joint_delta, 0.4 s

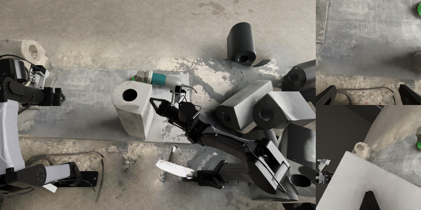R joints 44 76 38 35 -7 59, 290 -25 267, 63 77 -5, 35 -35 -87, 0. L joints 12 76 99 -85 6 10, 268 384 318, 46 0 -89, 2 -100 1, 92. Camera -107 -39 904, 51 -1 -86, -1 -100 1

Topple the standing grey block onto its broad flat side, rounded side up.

R424570583531233491500
